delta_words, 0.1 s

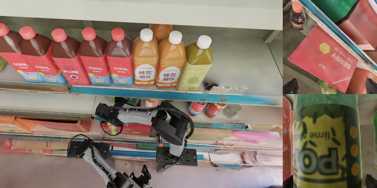R -43 775 403, 32 46 83, -93 -2 37, 91. L -3 1073 80, 2 60 80, -75 54 -39, 91. Camera 1236, 1 87 49, 100 -1 0

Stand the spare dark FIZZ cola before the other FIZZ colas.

R right 2 down 7 near 11 tipnear 3 L right 0 tipaway 0 close 1
